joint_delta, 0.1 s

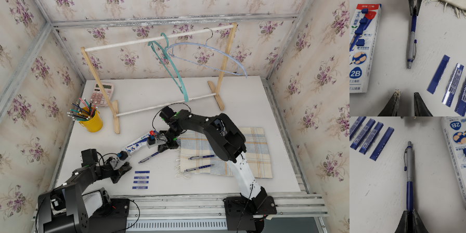R joints 43 131 91 -43 -39 -70, 256 80 24, -35 54 -77, 88 46 -8, 8. L joints 17 64 9 -19 48 65, 177 229 24, 40 -65 -65, -83 -55 4, 21. Camera -129 -7 923, 54 1 -84, -1 -100 -2

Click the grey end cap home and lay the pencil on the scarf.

R503470507512464511492 L503494509498514507501
